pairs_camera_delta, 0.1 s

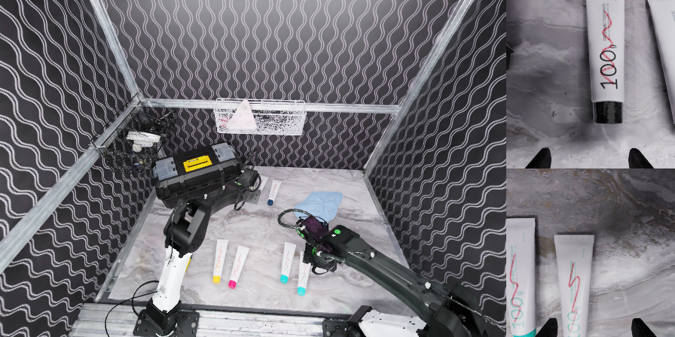R 222 325 724, 7 55 84, 95 22 -22, 54. L -11 129 976, 18 19 97, 95 24 -22, 54. Camera 838, 1 -70 -71

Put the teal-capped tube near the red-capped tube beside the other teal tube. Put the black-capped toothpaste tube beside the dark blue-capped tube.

R: position x=+0 y=+4 z=+1 rotation rx=-1.4 ry=-0.5 rz=-0.4 grip=+1 | L: position x=+0 y=-22 z=-18 rotation rx=+3.0 ry=+0.1 rz=-1.5 grip=+1
